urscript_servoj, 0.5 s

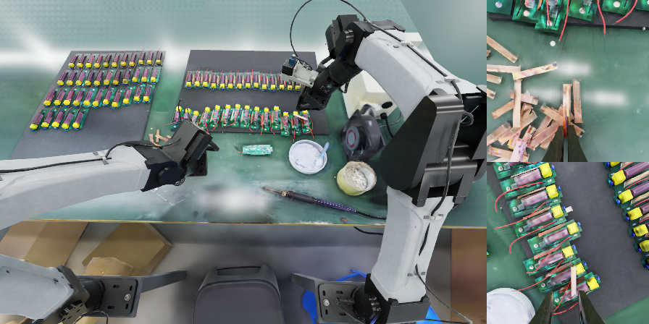R joints 6 135 122 -65 -19 -56, 500 -202 90, 17 34 -92, 90 -44 0, 27. L joints -38 105 57 -19 -20 -37, 341 113 22, 50 4 -86, 5 -100 -1, 6. Camera 81 -45 566, 43 2 -90, 2 -100 -1
servoj([0.1078, 2.3478, 2.1363, -1.1377, -0.3287, -0.9706]) # right
rq_move(182) # right
servoj([-0.6701, 1.8334, 1.0030, -0.3339, -0.3487, -0.6469]) # left
rq_move(238) # left

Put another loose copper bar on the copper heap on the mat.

servoj([0.0911, 2.4260, 2.1791, -1.1577, -0.2958, -0.9843]) # right
rq_move(180) # right
servoj([-0.6701, 1.8331, 1.0030, -0.3347, -0.3487, -0.6469]) # left
rq_move(251) # left
